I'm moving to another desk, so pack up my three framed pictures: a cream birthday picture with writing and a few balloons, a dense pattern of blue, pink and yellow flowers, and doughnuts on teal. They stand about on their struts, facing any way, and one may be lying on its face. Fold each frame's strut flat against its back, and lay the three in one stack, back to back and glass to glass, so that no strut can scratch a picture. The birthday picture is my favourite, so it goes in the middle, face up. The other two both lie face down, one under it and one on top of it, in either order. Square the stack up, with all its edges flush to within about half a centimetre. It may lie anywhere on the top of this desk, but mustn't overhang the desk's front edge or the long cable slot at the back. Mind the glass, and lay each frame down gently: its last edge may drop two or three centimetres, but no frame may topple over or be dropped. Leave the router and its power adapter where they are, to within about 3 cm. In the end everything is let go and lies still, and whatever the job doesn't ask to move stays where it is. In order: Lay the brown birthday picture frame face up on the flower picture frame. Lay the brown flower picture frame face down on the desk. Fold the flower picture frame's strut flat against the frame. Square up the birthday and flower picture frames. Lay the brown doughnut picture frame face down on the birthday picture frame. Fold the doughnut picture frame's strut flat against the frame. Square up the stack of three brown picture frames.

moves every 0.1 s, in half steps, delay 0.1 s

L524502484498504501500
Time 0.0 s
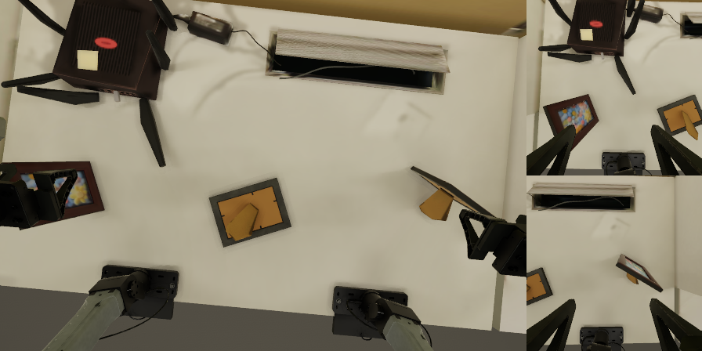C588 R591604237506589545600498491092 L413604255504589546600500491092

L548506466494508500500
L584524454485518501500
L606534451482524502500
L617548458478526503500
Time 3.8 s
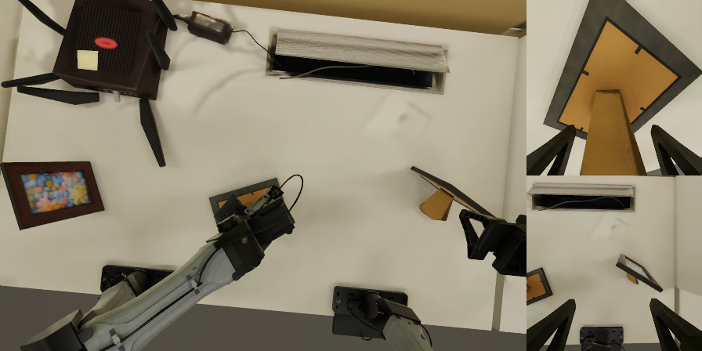C588 R591604237506589545600498491092 L489668225500600501576500435092

hold
hold
L498500501501500502460
L498500501500500500460
L500500500500500500460
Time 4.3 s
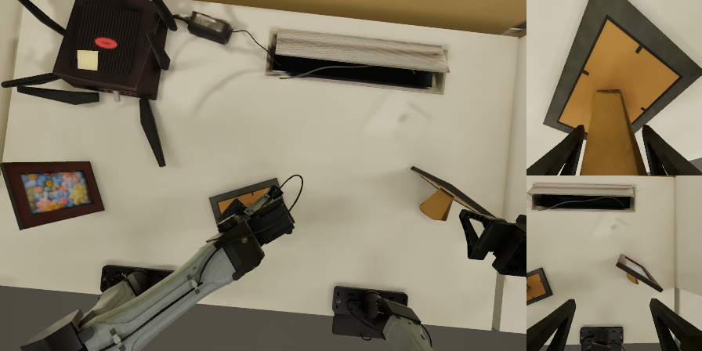C588 R591604237506589545600498491092 L489668225500600501576501434058

L500500500500500500460
L500500500500500500460
L500500500500500500460
hold
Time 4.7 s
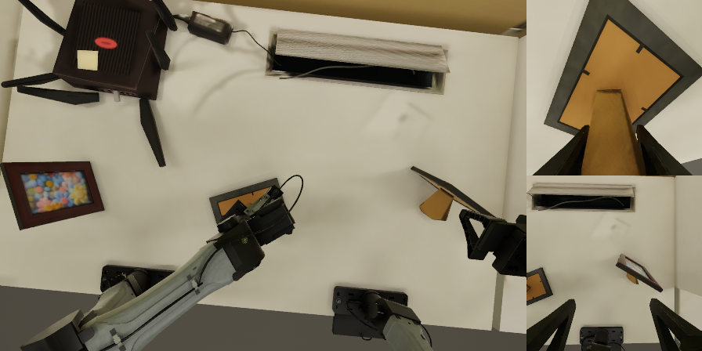C588 R591604237506589545600498491092 L489668225500600501576501434058

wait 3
R477516512497494511500 L500490500
R454534526495486525500 L500478500
R414560539491476543500 L501458502499502498490
R383576547488468561500 L503436503
R359576540486466572500 L511416515505508484490
R347570529484466579500 L522400529509514470490
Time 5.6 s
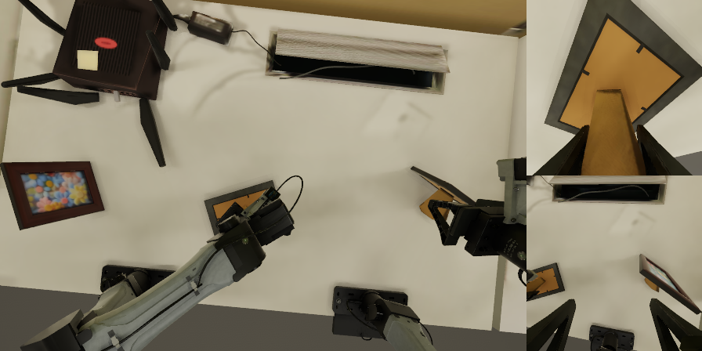C588 R577616243480591537598520504092 L487666224495600499575503434058

R339558515479468585500 L521390533508520461490
R337550503476470588500 L516386537509522457490
R339538489473474591500 L516390535507524456490
R343528477469476592500 L514392529505526456490
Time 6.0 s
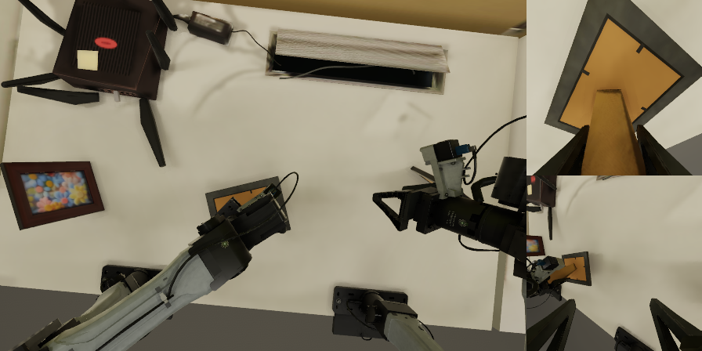C588 R555628245442579520581557513092 L487655228509600502570495429057

R357514469464480590500 L514396525505526458490
R368504463461484588500 L514398523507526458490
R397492468467488574500 L516406516507524462490
R422482473472492562500 L515414514506520467490
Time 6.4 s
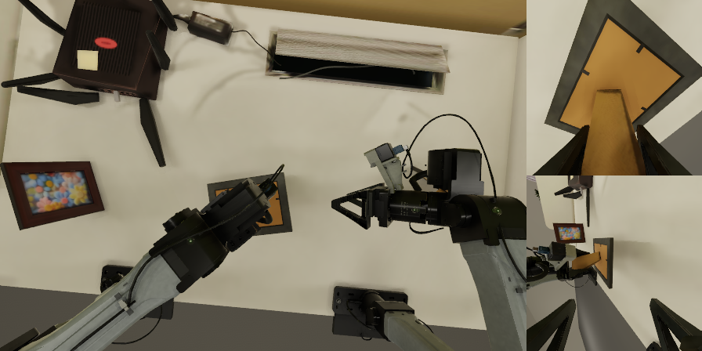C588 R535635239415553499553585506092 L487647232522598500562486423057

R453476486485498543500 L515428508506516473490
R473478494492500528500 L515438506505512477490
R485482499494500519500 L514442504506508481490
R489484497496500514500 L513444506506506481490
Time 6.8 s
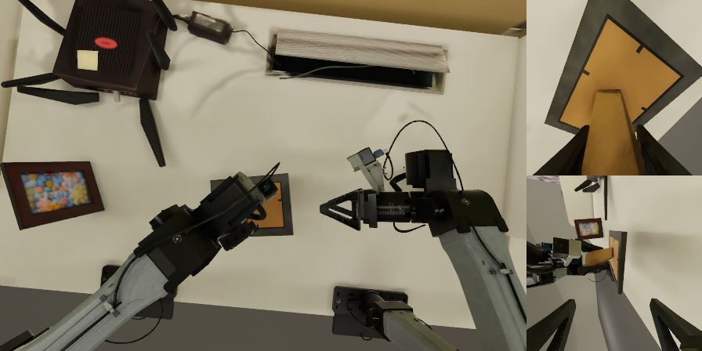C588 R530633238409541496541591501092 L487645232526597498558483420057

R489488499497500511500 L513444506506504481490
R491490499497500509500 L511444507506504481490
R491492499497500509500 L510452505508502485490
R496496499497500505500 L507470502503502491490
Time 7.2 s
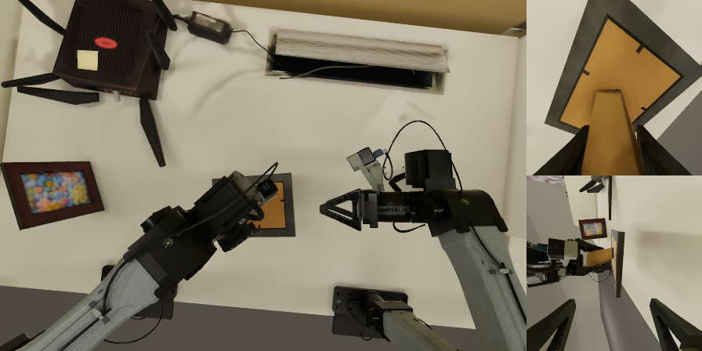C588 R529632238407538496538593500092 L488639233532595500555482419057

L502490499
hold
L501504502
L501504502
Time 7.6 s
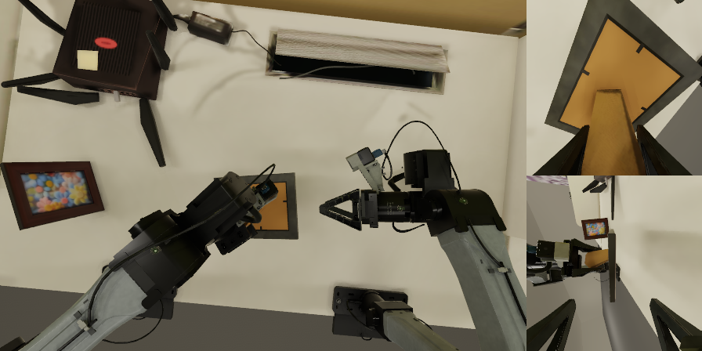C588 R529631238407536496536593500092 L489638233534594500554481418057

L501504502
L501504502
L501504502
L501504502
L501504502
L501504502
L501504502
R475510500500498500462 L500504500
R450518502499498503462 L500504500
R431522495492498502483 L500506500
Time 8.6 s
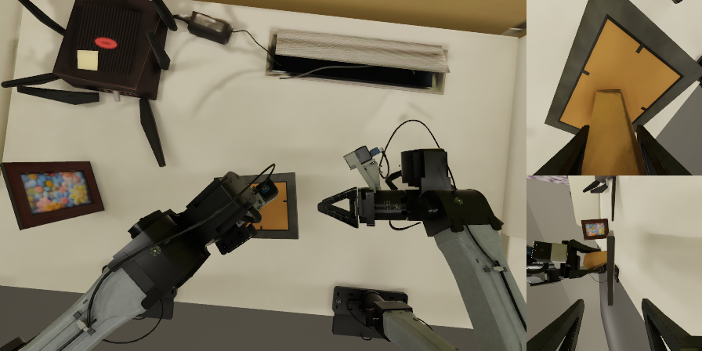C588 R523635239407536495536593506055 L489637233534594500554481418057

R427516488484502503500 L498506501
R439506486484506501500
R449502485482508497500
R474496492484508497500
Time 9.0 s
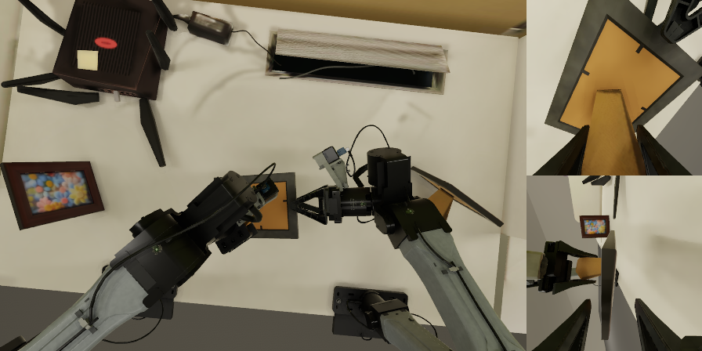C588 R513639238406534493534594505055 L489638233534594500555481418057

R492492496488508495500
R503488501497508497500
R503488503503506497500
R503486503506504498500
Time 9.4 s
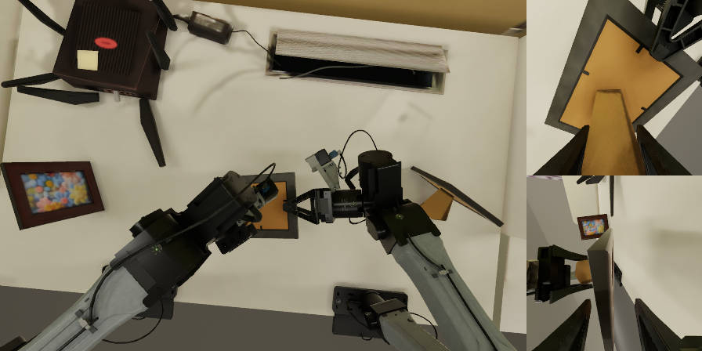C588 R511640237406535492535594497055 L489638233534594500555481418057

R503484503508502498500
R503486503506502498500
R503492503
R501494502
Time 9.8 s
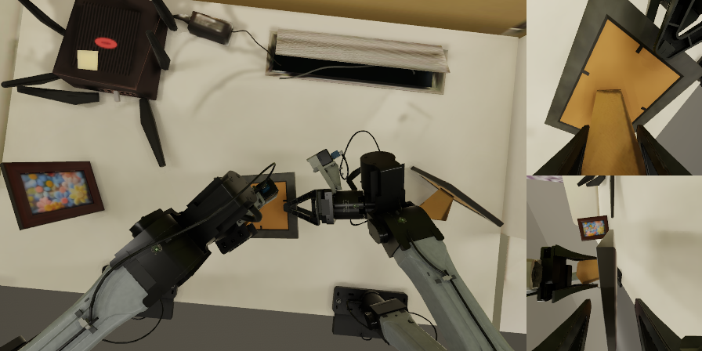C588 R512638237407535494536593498055 L489638233534594500555481418057

R501496502
R501496502
hold
R501496502
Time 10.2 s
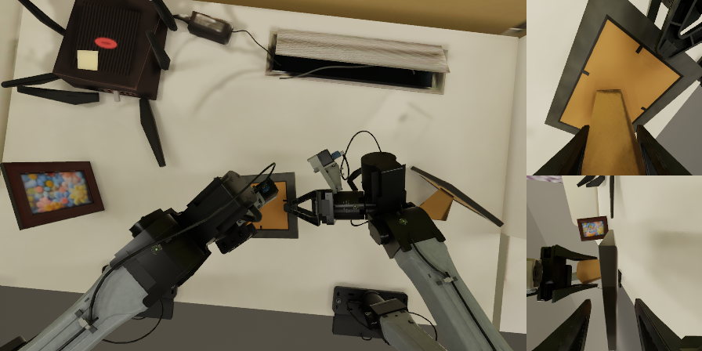C588 R512638237407536494536593498055 L489638233534594500555481419057

R499496504
R499496504
R499496504
R499496504
R499496503
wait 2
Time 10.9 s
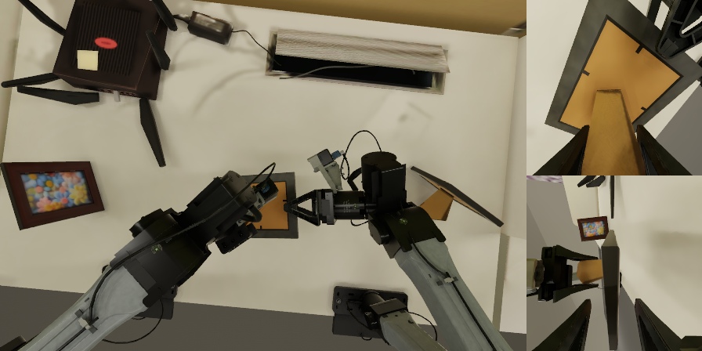C588 R512638237407536494536593498055 L489638233534594500555481419057

hold
R501500502503500501460
R501500502503500501460
R500500500501500502467
R499500498500500500484
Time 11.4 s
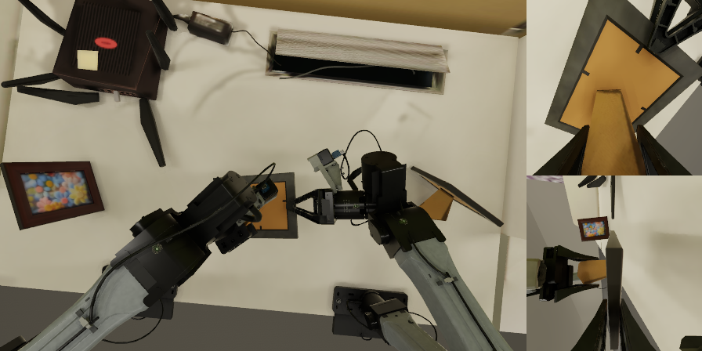C588 R512638238407536495536593500013 L489638233534594500555480419057

R499500496498498501488
R499500498498500501488
R501498497498500501488
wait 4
L502500499502500499535
L500498500502500499535
